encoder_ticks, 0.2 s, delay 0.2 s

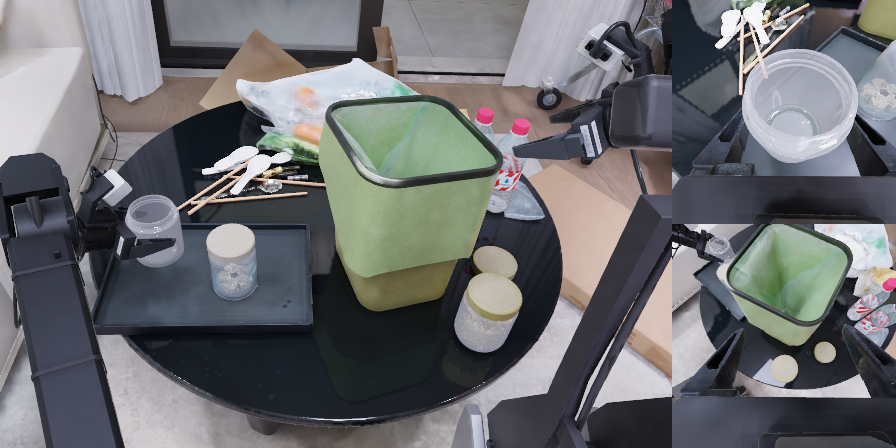R joints 24 101 -89 17 15 -15, 413 -91 376, 55 60 -58, 74 -68 0, 100. L joints 27 158 -101 -8 -65 50, 529 455 80, 62 -66 -42, -73 -68 -1, 86. Camera -130 191 719, 73 -5 -68, -1 -100 6
2325,3195,1039,2246,2217,1874,100,2354,3841,902,1957,1303,2612,86

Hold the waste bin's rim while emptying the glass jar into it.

2324,3188,1050,2238,2222,1869,101,2355,3859,901,1943,1298,2610,63
